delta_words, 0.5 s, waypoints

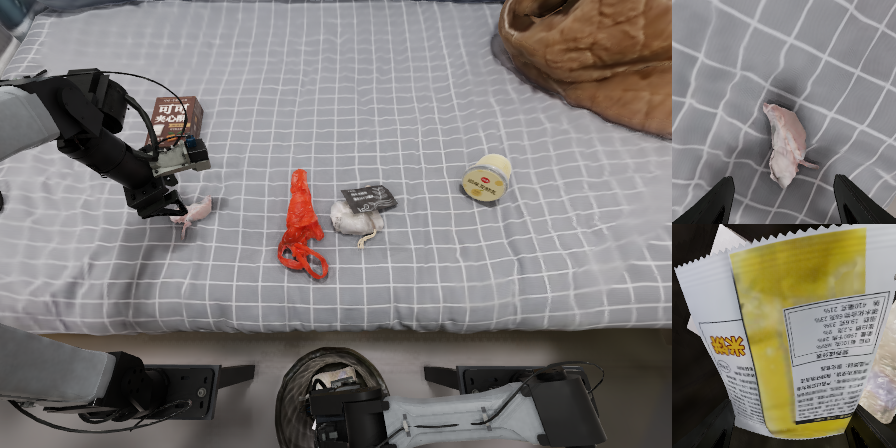R 15 1016 -138, -4 97 -24, -21 22 95, 76. L -313 481 277, 16 98 8, 46 -1 -89, 72. Camera 1113, -1 91 41, 100 1 0

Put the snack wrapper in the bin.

R right 8 down 7 near 1 tipnear 1 tipright 1 close 6 L right 1 down 1 tipaway 0 close 1
